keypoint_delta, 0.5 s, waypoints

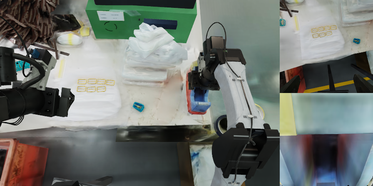R 245 644 303, 5 99 11, 100 -4 -5, 67. L -230 433 176, 9 88 47, 98 -1 -17, 91. Camera 743, 0 92 39, 100 0 0

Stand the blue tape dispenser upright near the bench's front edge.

R500540508530498490449505499 L500500500505500499496500500
